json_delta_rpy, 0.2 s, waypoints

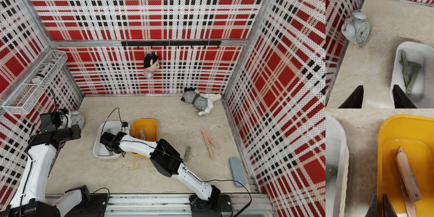R 326 122 62, 63 -13 -76, 0 -99 16, 6. L 288 379 225, 61 13 -78, 21 -98 0, 42. Camera -120 -73 902, 64 0 -77, 0 -100 0

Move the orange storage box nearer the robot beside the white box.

{"right": {"position": {"x": -0.1, "y": 1.0, "z": 3.8}, "rotation": {"roll": 0.4, "pitch": 0.0, "yaw": 0.1}, "grip": 0.45}, "left": {"position": {"x": -0.2, "y": -0.2, "z": 0.0}}}
